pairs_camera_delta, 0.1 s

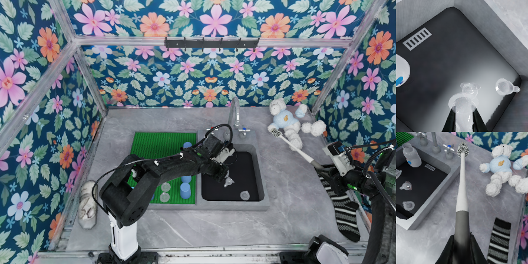R 407 123 703, -29 -12 95, 87 -45 21, 19. L 99 162 869, 52 34 78, 68 40 -62, 18. Camera 856, 1 -63 -77

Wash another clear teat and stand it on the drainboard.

R: position x=-37 y=+6 z=-11 rotation rx=-5.6 ry=-3.8 rz=+5.5 grip=-19 | L: position x=+16 y=-47 z=-18 rotation rx=+3.6 ry=+8.9 rz=-11.9 grip=-12
